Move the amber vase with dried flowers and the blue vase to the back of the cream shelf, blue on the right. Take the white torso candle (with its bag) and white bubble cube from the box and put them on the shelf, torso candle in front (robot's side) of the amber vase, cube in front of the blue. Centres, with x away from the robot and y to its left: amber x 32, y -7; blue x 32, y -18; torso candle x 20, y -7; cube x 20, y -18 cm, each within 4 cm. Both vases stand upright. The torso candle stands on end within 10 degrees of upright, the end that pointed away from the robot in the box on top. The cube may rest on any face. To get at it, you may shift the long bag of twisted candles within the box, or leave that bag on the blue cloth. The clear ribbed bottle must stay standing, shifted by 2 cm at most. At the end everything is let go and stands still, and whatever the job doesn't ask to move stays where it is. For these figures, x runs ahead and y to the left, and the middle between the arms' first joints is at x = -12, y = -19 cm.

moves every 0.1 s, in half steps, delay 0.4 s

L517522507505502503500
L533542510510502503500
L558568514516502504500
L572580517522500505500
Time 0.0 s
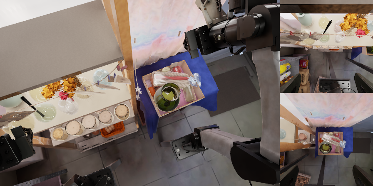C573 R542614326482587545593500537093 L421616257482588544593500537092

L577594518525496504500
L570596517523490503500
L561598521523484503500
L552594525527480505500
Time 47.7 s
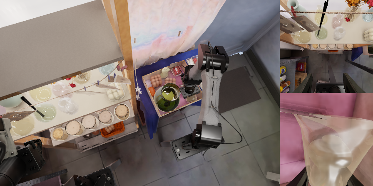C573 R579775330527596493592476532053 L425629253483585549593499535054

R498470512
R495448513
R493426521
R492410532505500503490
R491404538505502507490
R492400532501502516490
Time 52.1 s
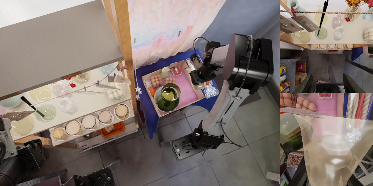C573 R573716332502600503594497533053 L425629253483585549593499535054

R397398433528504519490
R392406426527504521490
R392416421527506521490
R394424422527508521490
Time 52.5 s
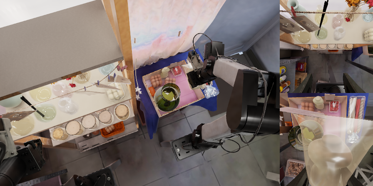C573 R559691323495597523593496536053 L425629253483585549593499535054

R399440425527510521490
R408454429526512518490
R415472433526514518490
R421482440529516518490
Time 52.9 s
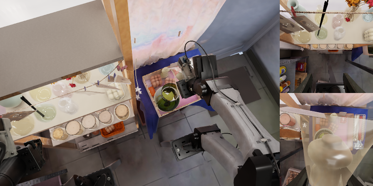C573 R543676312486591539591497541053 L425629253483585549593499535054

R424498451534518518490
R422502464541520521490
R424508474543520522490
R424512476543518520490
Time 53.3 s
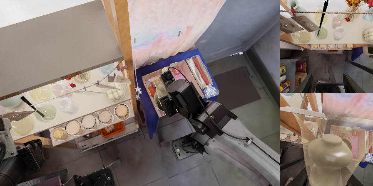C573 R521667295469580551585500552053 L425629253483585549593499535054

R422508482543518518490
R420504481542516515490
R414498484540514514490
R398482483539514520490
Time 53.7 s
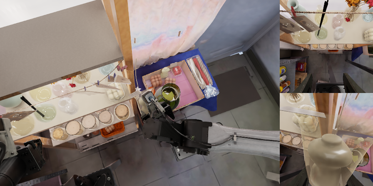C573 R505669286458567561583501556053 L425629253483585549593499535054

R386472485535514520490
R386476485532514517490
R395478494531514514490
R401482500529514513490
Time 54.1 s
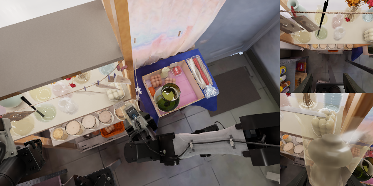C573 R487675280455551573584496555053 L425629253483585549593499535054

R415484512529514509490
R424488524529512506490
R438492540528512503490
R453498559528514499490
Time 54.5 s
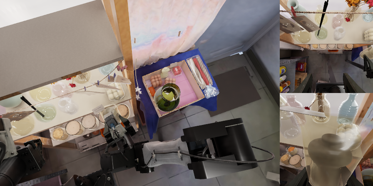C573 R471674278454540579586497551053 L425629253483585549593499535054

R465504572526514493490
R470508575525514491490
R473512574523512490490
R472516567521510491490
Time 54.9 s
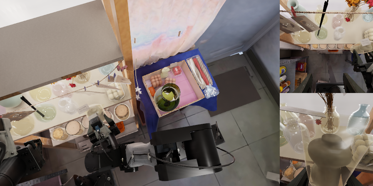C573 R457673281453528584588502548053 L425629253483585549593499535054

R480524546515506488490
R482530526509502487490
R484528510506500489490
R485522503
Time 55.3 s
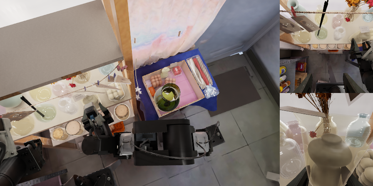C573 R452674295459516590591501541053 L425629253483585549593499535054

R487516502
R490512502
R488510501
R488508501
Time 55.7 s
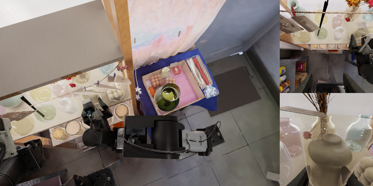C573 R451677298461515591591494541053 L425629253483585549593499535054

R488508501
R490510502
R493508501
R497504501
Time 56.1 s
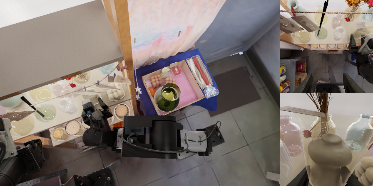C573 R451677298461515591591493541053 L425629253483585549593499535054

hold
hold
hold
hold
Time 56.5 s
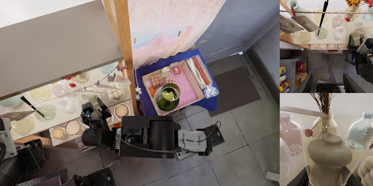C573 R450678299461515591591493541053 L425629253483585549593499535054

R500504500
R500508500
R502510501
R502510501
R504512500
R504516500
R504518500
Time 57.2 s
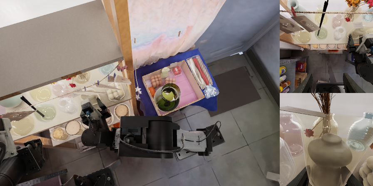C573 R449679299460514591591494541053 L425629253483585549593499535054

R504522500
R500500500500500500490
hold
hold
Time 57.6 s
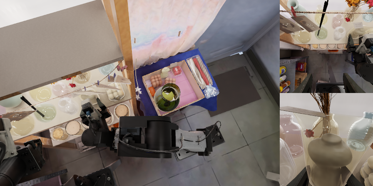C573 R449679299461513591591495540053 L425629253483585549593499535054

hold
R500504500
R500506500
R500506500500500500516
R500506500500500500516
R500506500500500500512
R500506500
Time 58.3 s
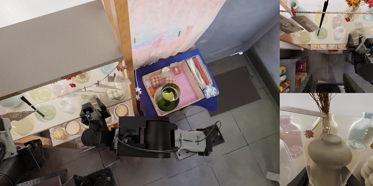C573 R449679299461512591592496540053 L425629253483585549593499535054

R500506500
R502506501
R507502486
R512498472
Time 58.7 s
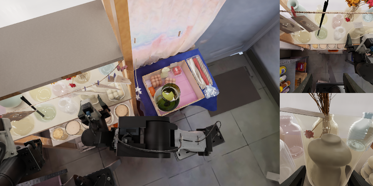C573 R449679299461512591592496540068 L425629253483585549593499535054

R524496454
R532492438
R541484427497500501500
R545466427495502506500
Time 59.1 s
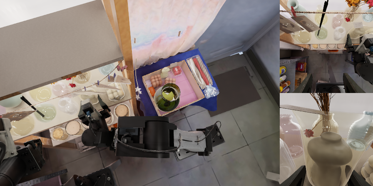C573 R449679299461512591592496539068 L425629253483585549593499535054

R551452432488504510500
R558446438481506515500
R550448452479508523500
R538450461481508533500
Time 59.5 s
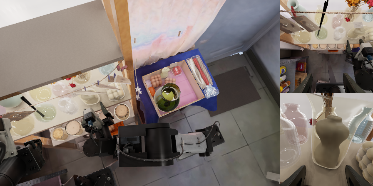C573 R453682288461516590590488542068 L425629253483585549593499535054

R520464474485508533500
R507470483490506528500
R501472489495504522500
R497470492498502517500
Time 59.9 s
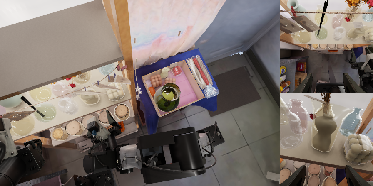C573 R461678281463525589589483542068 L425629253483585549593499535054

R497470492500500513500
R498470490501500512500
R499476493502500510500
R502488496
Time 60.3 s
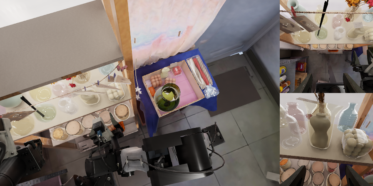C573 R463677279463527589591493540068 L425629253483585549593499535054

R504496500
R504500500
hold
R504502502
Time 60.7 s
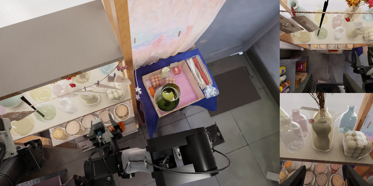C573 R462674278462525589592498540068 L425629253483585549593499535054

R504504502
R504504502
R504504502
R504504502
